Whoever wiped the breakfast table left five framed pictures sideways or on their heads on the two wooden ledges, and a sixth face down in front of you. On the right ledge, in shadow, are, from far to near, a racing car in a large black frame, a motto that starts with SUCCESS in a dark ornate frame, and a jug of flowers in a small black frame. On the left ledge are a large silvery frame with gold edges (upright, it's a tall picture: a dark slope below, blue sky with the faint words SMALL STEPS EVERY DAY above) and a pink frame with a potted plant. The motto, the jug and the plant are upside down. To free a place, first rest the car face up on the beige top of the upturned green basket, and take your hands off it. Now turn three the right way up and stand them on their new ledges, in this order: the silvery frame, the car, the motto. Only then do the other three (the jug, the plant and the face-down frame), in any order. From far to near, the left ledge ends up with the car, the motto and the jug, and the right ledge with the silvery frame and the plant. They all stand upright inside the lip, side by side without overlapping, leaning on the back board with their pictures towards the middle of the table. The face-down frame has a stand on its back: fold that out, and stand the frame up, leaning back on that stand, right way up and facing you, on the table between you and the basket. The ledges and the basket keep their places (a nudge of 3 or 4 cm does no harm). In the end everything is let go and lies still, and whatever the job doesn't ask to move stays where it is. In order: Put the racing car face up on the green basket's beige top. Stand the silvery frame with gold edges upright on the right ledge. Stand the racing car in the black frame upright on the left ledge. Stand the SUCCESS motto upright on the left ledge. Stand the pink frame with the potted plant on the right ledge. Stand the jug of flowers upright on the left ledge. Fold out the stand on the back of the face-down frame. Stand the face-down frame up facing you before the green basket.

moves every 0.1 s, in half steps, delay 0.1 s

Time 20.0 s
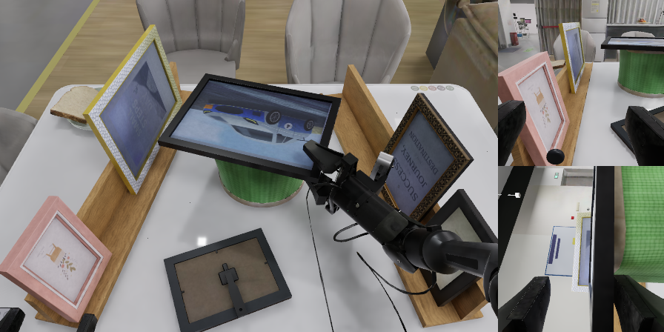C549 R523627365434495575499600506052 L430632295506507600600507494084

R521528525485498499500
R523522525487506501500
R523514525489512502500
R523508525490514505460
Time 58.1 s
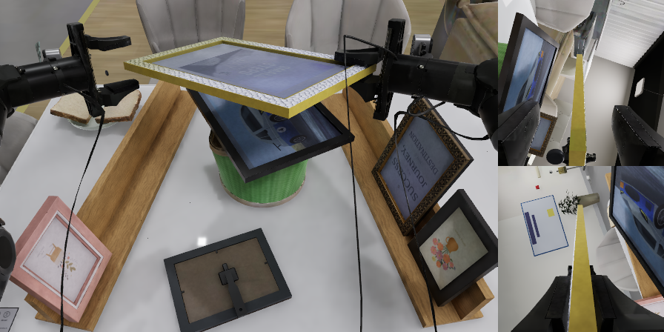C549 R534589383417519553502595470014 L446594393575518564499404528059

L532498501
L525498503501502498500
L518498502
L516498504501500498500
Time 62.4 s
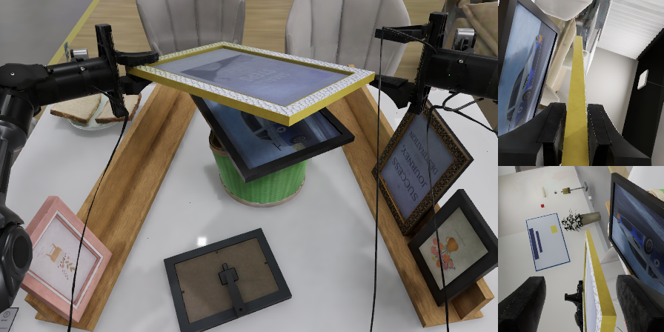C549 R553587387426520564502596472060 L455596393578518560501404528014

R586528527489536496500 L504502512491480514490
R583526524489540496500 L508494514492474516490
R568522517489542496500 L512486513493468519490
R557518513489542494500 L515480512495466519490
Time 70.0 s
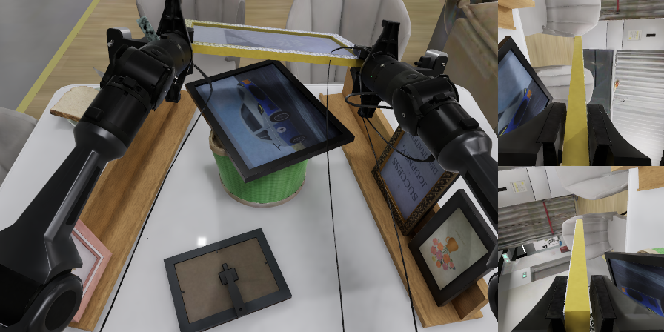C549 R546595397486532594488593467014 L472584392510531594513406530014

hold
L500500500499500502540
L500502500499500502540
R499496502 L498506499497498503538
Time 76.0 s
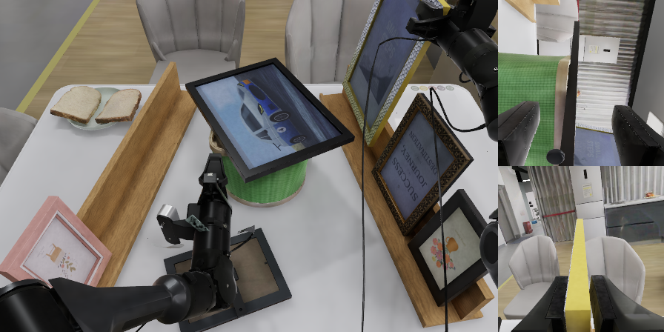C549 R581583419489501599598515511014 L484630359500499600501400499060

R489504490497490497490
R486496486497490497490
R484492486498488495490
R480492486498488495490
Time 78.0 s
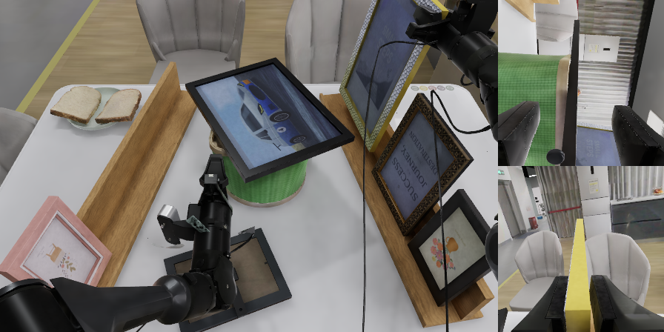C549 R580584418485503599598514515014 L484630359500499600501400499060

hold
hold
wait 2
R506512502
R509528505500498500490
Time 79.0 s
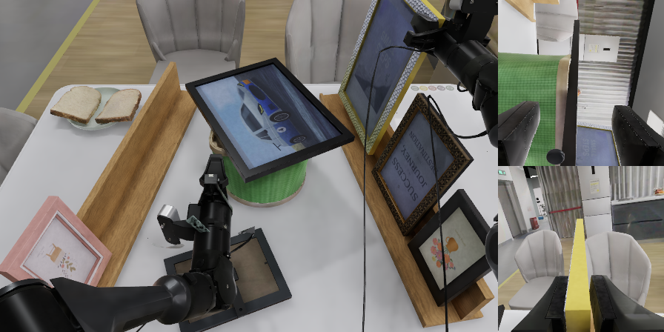C549 R581588419485502599598514515014 L484630359500499600501400499060

R506532500
R501528498
R499528497496496500490
R497522497498494499490
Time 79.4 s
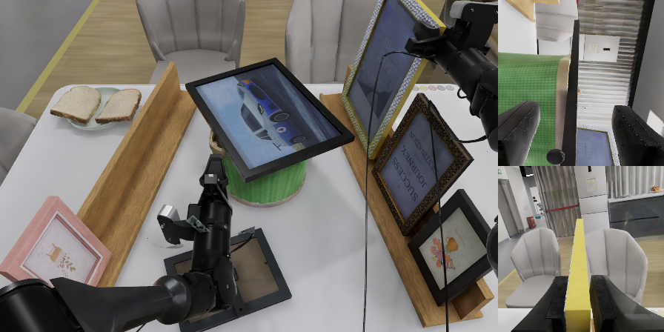C549 R583593419486503599598515513014 L484630359500499600501400499060

R495518496499494497490
R493518495500492496490
R493520495500492496490
R494516493498492495490
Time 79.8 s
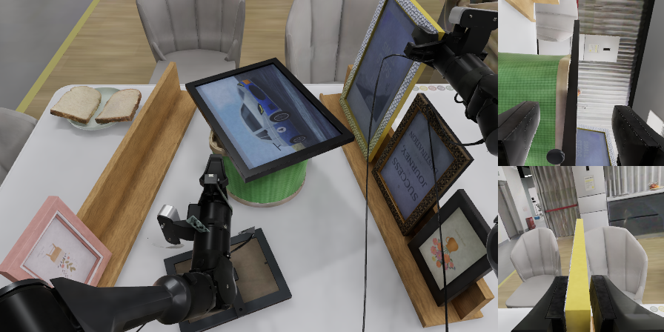C549 R583595420487503599598517512014 L484630359500499600501400499060

R492512493498492495490
R492508493498492493490
R492506493498492493490
R492504493500492494490
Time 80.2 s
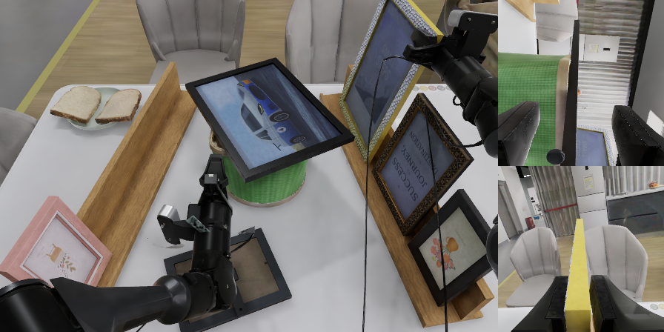C549 R583596420487503599598518512014 L484630359500499600501400499060

R492504493500492494490
R494504493500492494490
R495504496500494496490
R497504497
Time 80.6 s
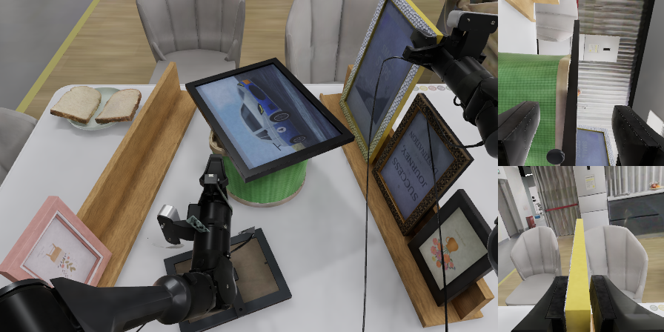C549 R583596419486503599598516513014 L484630359500499600501400499060

R498506499
R498504499
R497506501
R497504501
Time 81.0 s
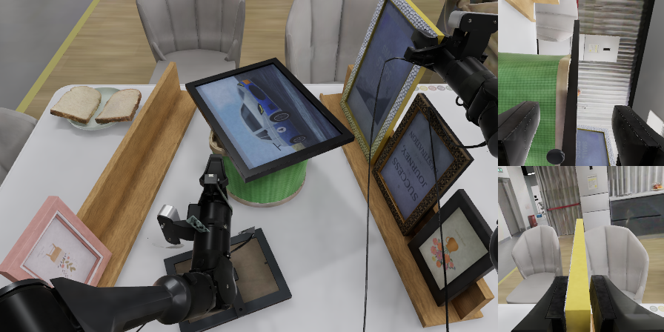C549 R583596419485503599598515514014 L484630359500499600501400499060

R497504501
R497504501
R497504501
R497504501
R497504501
R497504501
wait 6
R498502499500498500536 L509494510501496498500
R498502499500498500536 L520490520503492499500
R498502499498500499527 L534490530503488499500
R497510503497498501507 L541494532500486500500
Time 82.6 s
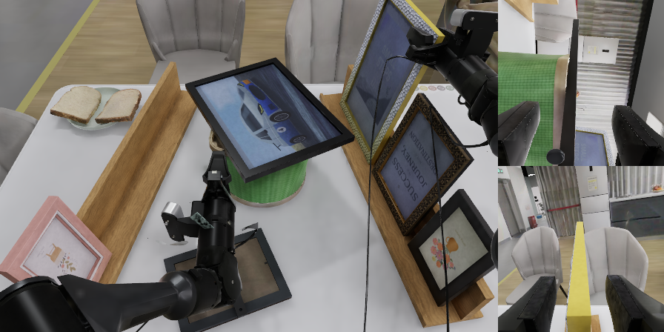C549 R583595418485503599598515514044 L486629361498498600501400498060

R496512505 L542498530500488500500
R497510503 L538500529497490501500
R501516496 L532500523497492501500
R507522488493500502500 L528502517
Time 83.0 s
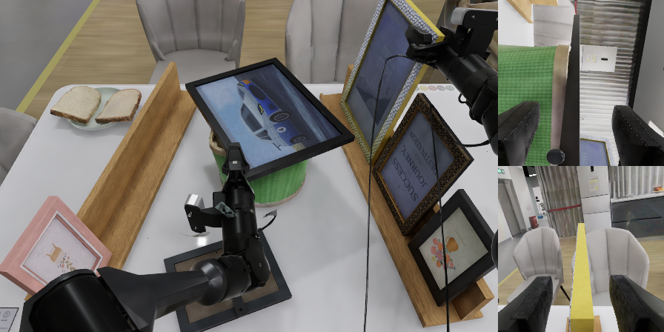C549 R583594418484503599598515515048 L492630367491498600501400498060

R514506467493500502500 L521498508
R519482447 L513494500
R519452437 L510490497
R516436433504500500500 L510486497
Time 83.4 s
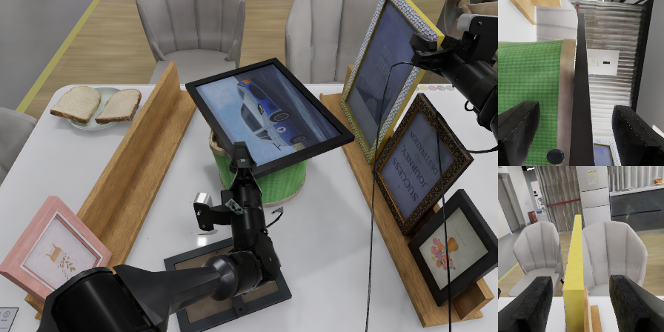C549 R585595413484506599598516514048 L494632369489499599502400499060

R511438440 L510486497
R508462456 L510488497
R504490478 L507490498502502501460
R502514494 L504490500500502500460
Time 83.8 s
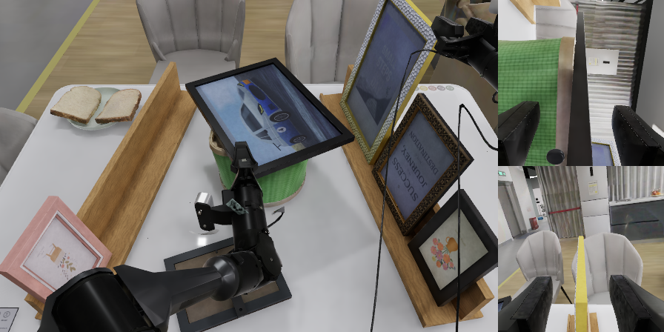C549 R587582403484502599598514515048 L495632369489499599502400499053

R503526503 L503492499500502500460
R504526506 L503492499500500500473
R504522506 L502494501500500500486
R504520506 L502492501500502500486
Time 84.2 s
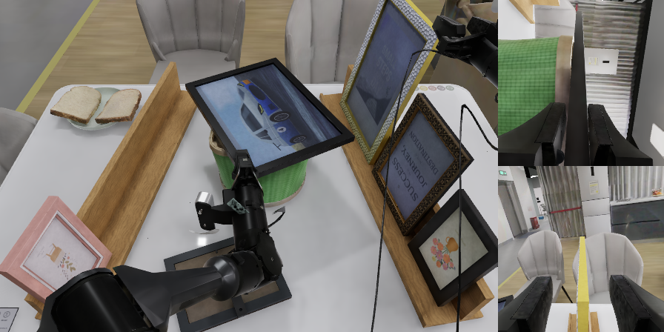C549 R587582402484502599598514516048 L495631369489499599502400499015

R504520506 L500486500500502500486
R502516505 L500480500
R503514503 L500468500
R503510503 L500458500
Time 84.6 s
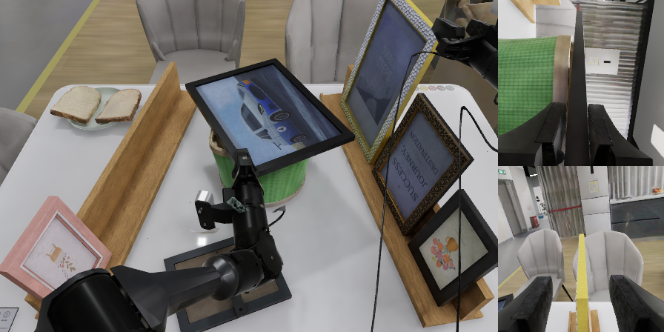C549 R587583403484503599598515515048 L495630368489500599502400500015

R501506503 L500458500
L500456500
L499456502505500498490
L499454502508500496490
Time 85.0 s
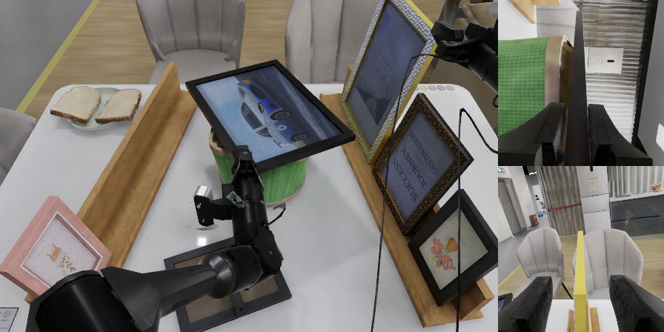C549 R587584403484504599598515515048 L495628368490503599504400503015

L499450502508500495490
L499448502510500495490
L499444502511500493490
L497446501511498493490
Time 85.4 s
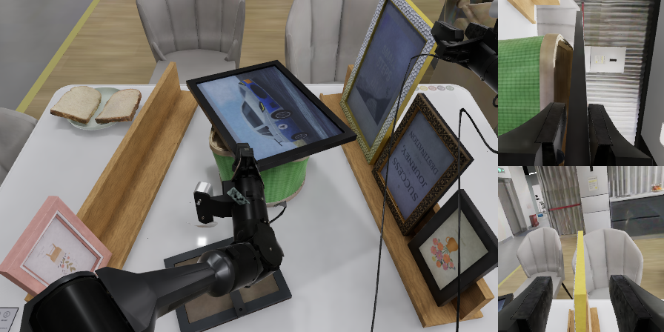C549 R587584403484504599598515515048 L495627368490504599505400504015

L497450501511498493490
L496454500511498493490
L497456501512498492490
L497456501514500492490
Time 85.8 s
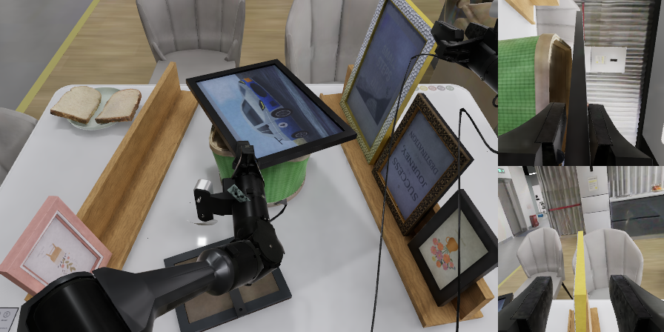C549 R587584403484504599598515515048 L495626368490505599505400505015

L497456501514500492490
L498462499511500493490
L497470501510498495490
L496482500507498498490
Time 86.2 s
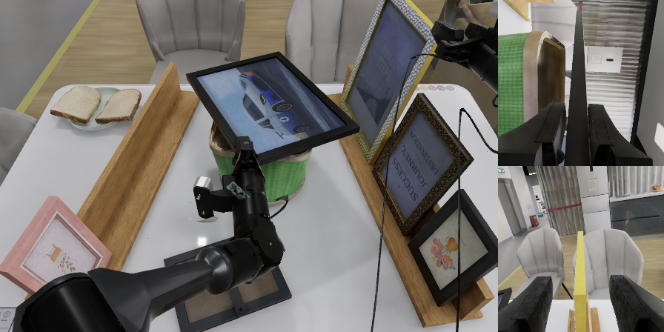C549 R587584403484504599598515515048 L496622368491502600503400502015

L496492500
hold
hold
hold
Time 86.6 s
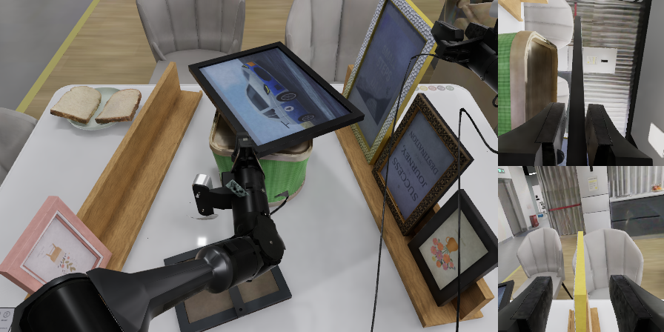C549 R587584403484504599598515515048 L495619368489498599501400498007

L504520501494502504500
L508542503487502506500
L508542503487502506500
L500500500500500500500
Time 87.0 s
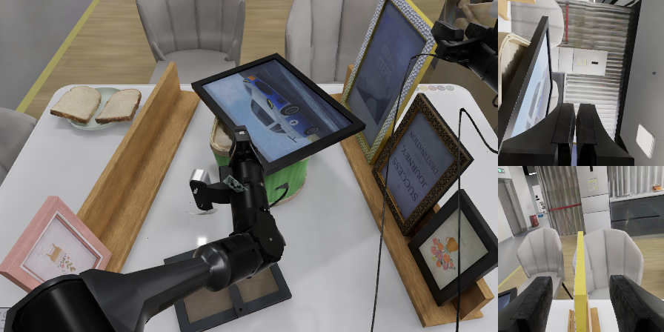C549 R587584403484504599598515515048 L494615368488494599499400494000

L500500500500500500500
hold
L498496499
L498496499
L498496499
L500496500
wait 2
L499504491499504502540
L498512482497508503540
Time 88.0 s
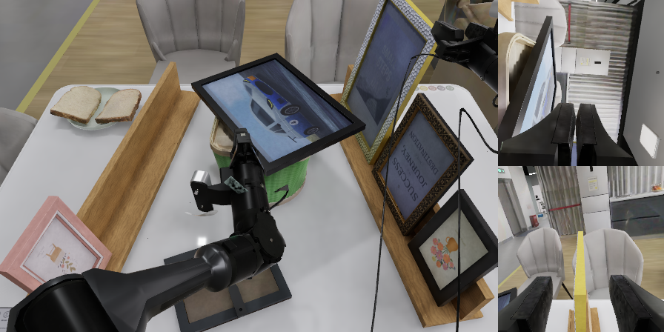C549 R587584403484504599598515515048 L495616368489495599500400495005

L494518475495510502540
L494520470496512500540
L497528473496512499539
L501534479499510497523
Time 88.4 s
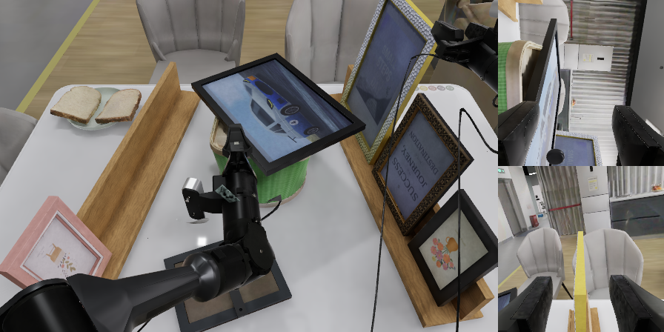C549 R587584403484504599598515515048 L492618364493497600501400497076

L504540489499506497507
L504540495
L503538497
L503532499
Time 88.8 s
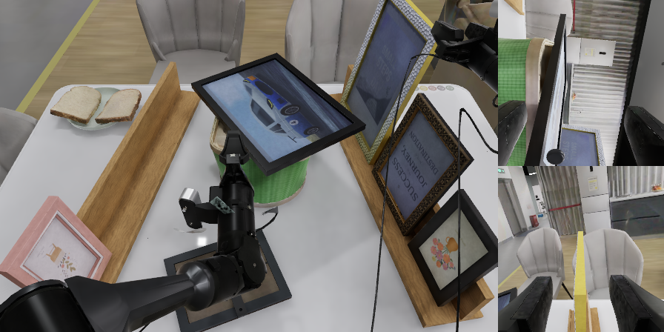C549 R587584403484504599598515515048 L492623363497498600499400498082

L501528498499498504500
L499526497
L499526497
L499526497
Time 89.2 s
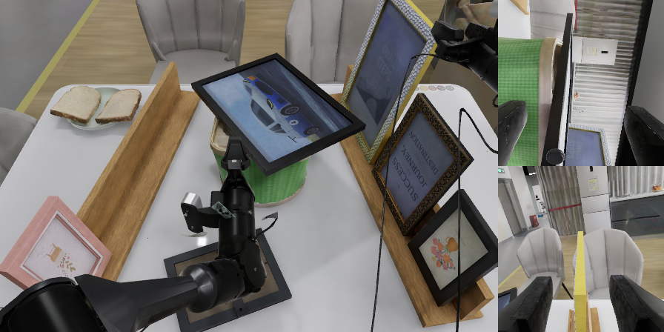C549 R587584403484504599598515515048 L493626363497498600500400498082

L499524497
L499522497
L497518497
L497512497
